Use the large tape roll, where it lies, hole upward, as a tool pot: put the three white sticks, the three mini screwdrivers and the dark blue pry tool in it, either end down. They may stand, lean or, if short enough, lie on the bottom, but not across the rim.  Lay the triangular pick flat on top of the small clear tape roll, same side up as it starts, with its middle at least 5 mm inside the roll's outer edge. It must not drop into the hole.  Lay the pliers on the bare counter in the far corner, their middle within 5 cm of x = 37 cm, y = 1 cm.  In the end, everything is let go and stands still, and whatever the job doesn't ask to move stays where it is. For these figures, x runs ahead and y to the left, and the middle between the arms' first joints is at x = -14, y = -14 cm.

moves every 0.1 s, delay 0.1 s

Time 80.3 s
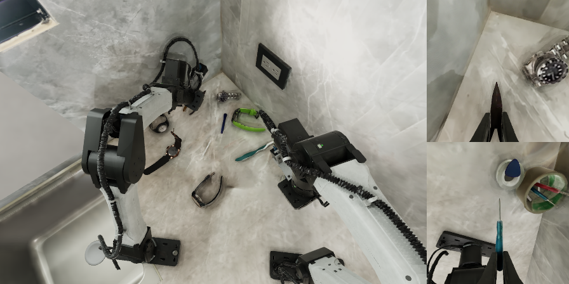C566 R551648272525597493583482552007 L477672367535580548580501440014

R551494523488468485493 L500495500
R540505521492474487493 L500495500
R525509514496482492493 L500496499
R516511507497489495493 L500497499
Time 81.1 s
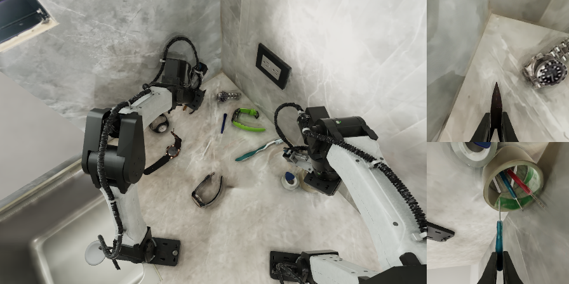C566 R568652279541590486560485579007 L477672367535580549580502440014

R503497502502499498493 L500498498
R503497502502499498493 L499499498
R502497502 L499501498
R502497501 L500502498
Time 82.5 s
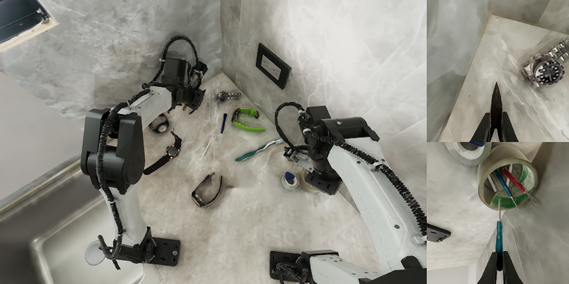C566 R569651279543590489558482579007 L477671367535580549580502440014

R499506503502500500493 L499504499
R499512506503500500493 L498506498499500500490
R499521506 L498511496497500501490
R498526507 L497515496496500501490
R497527506 L497518495496500501490
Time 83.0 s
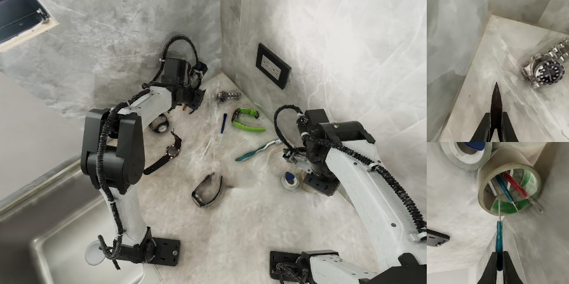C566 R569655279543590490558482579007 L477671367535580549580502440014

R497526506501500500493 L497520495496500501490
R497521505499500500493 L497522495495500501490
R498517503 L497524495495500501490
R498512502 L497525495495500501490
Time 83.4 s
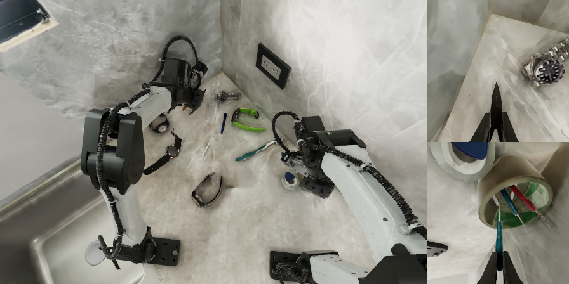C566 R569661280543590491558481579007 L477671367535580549580501440014

R498509501 L498526494494500501490
R498507501498500500514 L498526494494500501514
R498506501497500500513 L498526494494500501514
R498506500497500500510 L498526494494500501511
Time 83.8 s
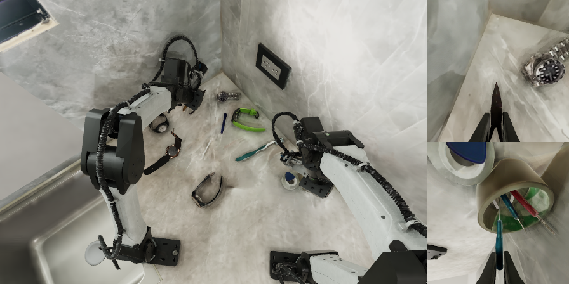C566 R569663280543590491558480579014 L477671367535580549580501440021

R498506500 L498526494494500501500
R498505501 L498525494495500501500
R498503501 L498521495496500501500
R498501501 L498512497
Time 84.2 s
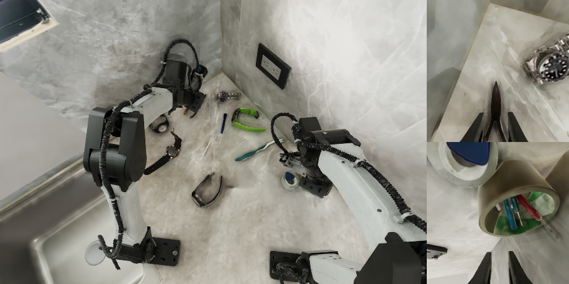C566 R569664280543590489558482580019 L477675366534582546580500440026

L499505498
R500495498 L498496495498500501500
R501489496499501500500 L498490492496500501500
R501479497505501501500 L495468487496499501500
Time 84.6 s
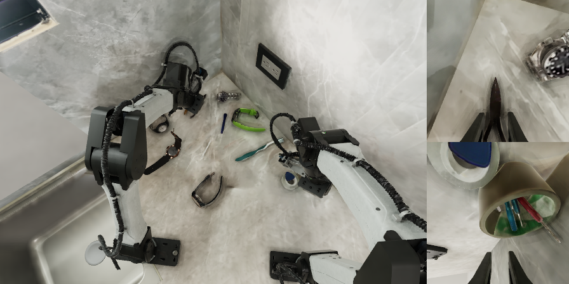C566 R569664280543590489558483580019 L476677365534583544580499441026

R501468499511501501500 L493446486497498501500
R501451500520502502500 L485424477501495500500
R501439501527502502500 L478407472505492500500
R497437510533505503500 L468414458508488500500
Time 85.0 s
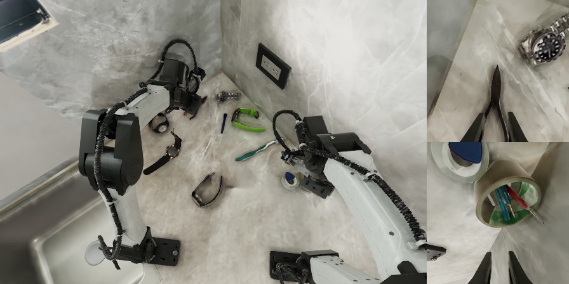C566 R569657281542591500558473577019 L474670360532586540581496442026

R493440518536507504500 L459438443506485500500
R487448530536510506500 L451469431501484501500
R483453540538512509500 L448484432499483501500
R477457551539515512500 L445488440500484502500
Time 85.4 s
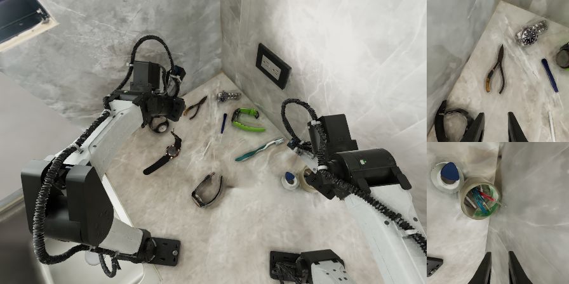C566 R566641286539588526563453562019 L462653342529583548587498451026

R473458558541516514500 L445487447502485502500
R468461564540517517500 L451491461504489502500
R465467567538518519500 L459498469503495502500
R460473568535518521505 L474501479
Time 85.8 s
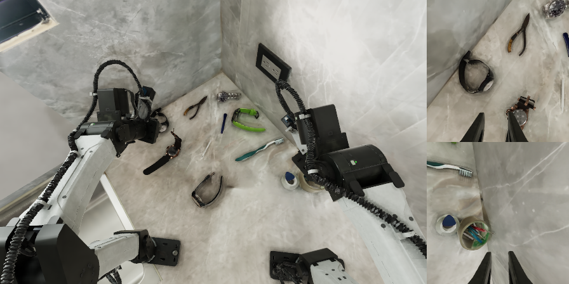C566 R557635300534581547575446539019 L443652326520584551594498467026

R456474567534517523505 L485499484502502501500
R452476565532517525505 L496493490503503501500
R450477564531517527500 L501488494504503501500
R446481560530516528505 L502487496504503501500
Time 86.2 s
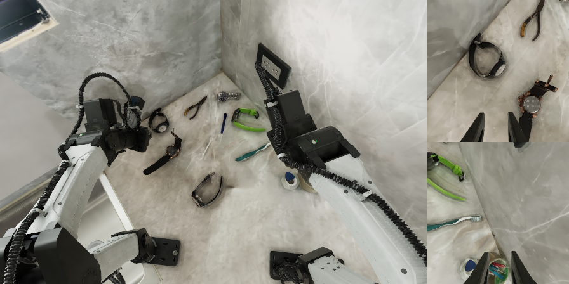C566 R543636316528576559587454518025 L437656322519584550595497469026

R444484557528516528500 L502488497504502501500
R441488553526515529500 L502489497504502501500
R440490551525515530500 L502489497504501501500
R439496545524514530500 L501490497503501501500
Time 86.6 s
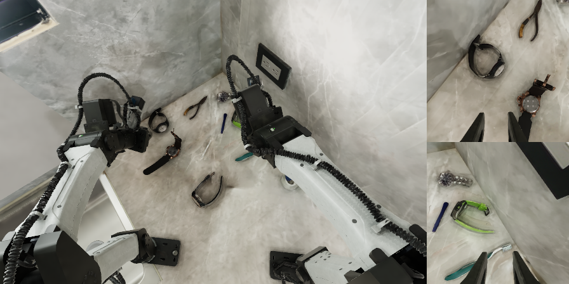C566 R525641329520571567596472501029 L438654322519584551595498468026

R439500542522514530500 L501495498
R439507537520513529500 L501500498
R440511535518512528500 L501501499
R453522528514510523500
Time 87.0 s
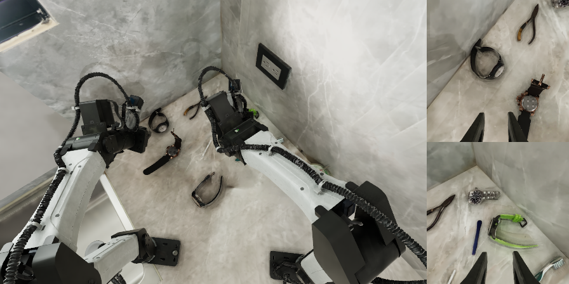C566 R509649336514568572599490490029 L438652321519582553594500467026

R464532523511509518500
R481534517507507510500
R493538510503505503500
R500530506501503500500
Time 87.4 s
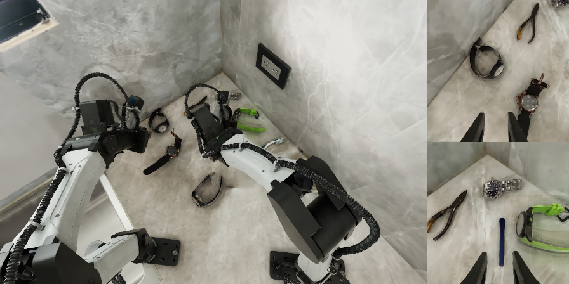C566 R497667339511568573598503483029 L438652321519583553594500467026

R501520505502503500500
R499506507504502501500
R499498508505502502500
R499496508505502502500
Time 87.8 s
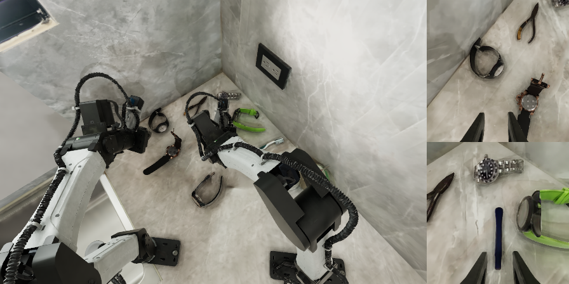C566 R498675338513570570598500482029 L438652321519583553594500467026

R499496507505502502500
R499496507505502502500
R499496507505502502500
R499497506504501501500
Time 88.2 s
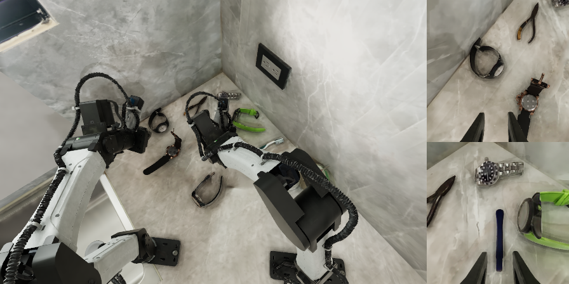C566 R498674339513569571598502481029 L438652321519583553594500467026

R500499504
hold
hold
hold
